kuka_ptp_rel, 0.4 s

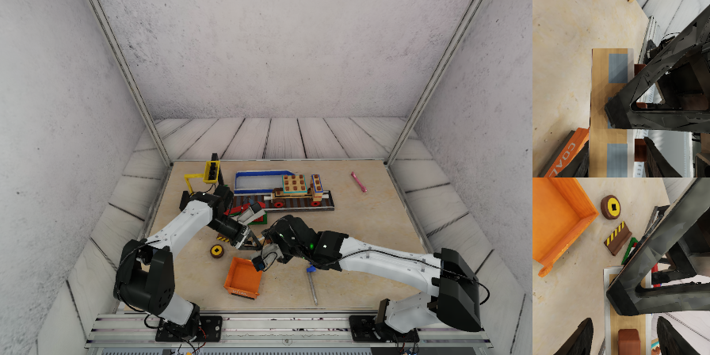R joints 62 84 60 -19 8 -73, 220 55 182, 47 58 -66, 54 41 74, 55. L joints -18 88 65 -66 56 35, 205 90 176, -25 -79 -56, -68 -26 68, 43. Camera -125 54 880, 66 1 -75, 0 -100 -1

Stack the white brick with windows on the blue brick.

R: PTP_REL {A1 -0.08, A2 0.03, A3 -0.05, A4 0.13, A5 -0.05, A6 -0.05}
R: GRIP(55.8)
L: GRIP(0.0)
